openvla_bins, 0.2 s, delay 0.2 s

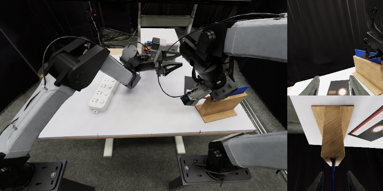R 262 -12 448, 60 35 72, -27 -76 59, 41. L 138 -141 514, 96 -7 -26, -5 89 -45, 51. Camera 465, 2 -63 -78

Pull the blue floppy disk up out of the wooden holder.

128 128 128 128 128 128 110 128 128 128 128 128 128 139
